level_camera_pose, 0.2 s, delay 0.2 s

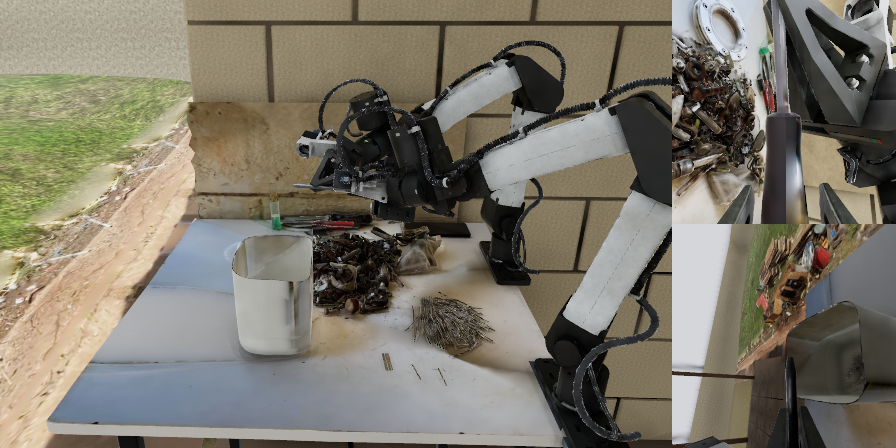R -35 313 948, -70 27 -66, -6 90 43, 7. L 74 325 933, -36 35 86, 13 -90 42, 42. Camera 546, 0 38 92, 100 0 0
R491578487430527434494590543007 L518581483464535586513410542042

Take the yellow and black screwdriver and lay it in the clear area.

R491578487430527434495590543000 L518581483463535586513410543000
